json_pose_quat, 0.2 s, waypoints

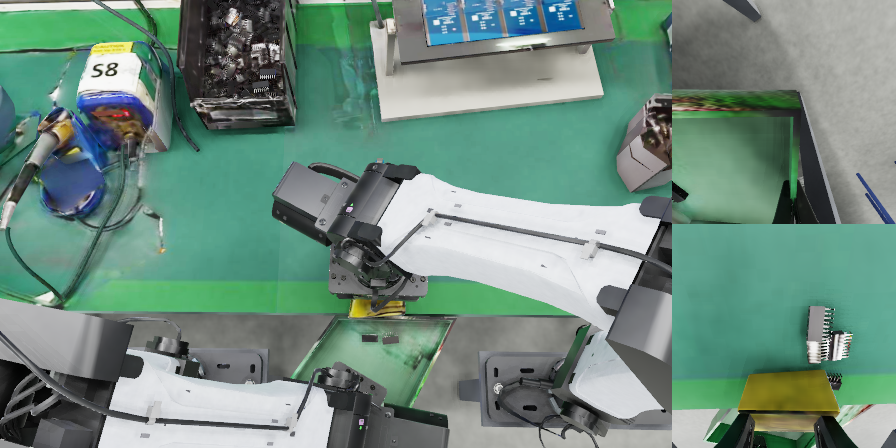R 120 -6 32, -5 0 -100, -4 -100 0, 42. L -31 36 -16, 3 0 -100, -88 48 -2, 3. Camera -4 2 712, 28 6 -96, 1 -100 -6
{"right": {"position": [0.120, -0.006, 0.032], "rotation": [0.001, 1.000, -0.018, -0.023], "gripper": 0.042}, "left": {"position": [-0.031, 0.036, -0.016], "rotation": [0.012, -0.509, 0.860, -0.005], "gripper": 0.003}}

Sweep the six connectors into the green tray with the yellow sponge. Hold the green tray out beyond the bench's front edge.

{"right": {"position": [0.162, -0.022, 0.045], "rotation": [-0.001, 1.000, -0.028, -0.006], "gripper": 0.037}, "left": {"gripper": 0.000}}
